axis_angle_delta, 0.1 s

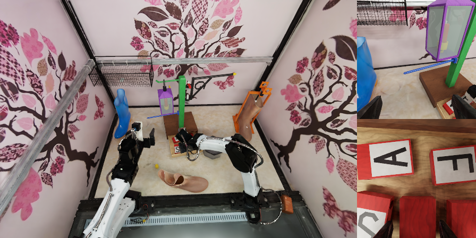R 334 15 37, 42 10 -90, 23 -97 -1, 53. L 304 243 297, 98 -17 -14, -17 -99 0, 89. Camera -137 84 911, 64 -3 -77, -4 -100 0

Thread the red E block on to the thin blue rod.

right position: -0.4 -0.3 -0.6; rotation: -0.87 0.49 0.06 0.9; gripper: 5.4
left rotation: -0.48 0.83 -0.30 0.2; gripper: 9.0
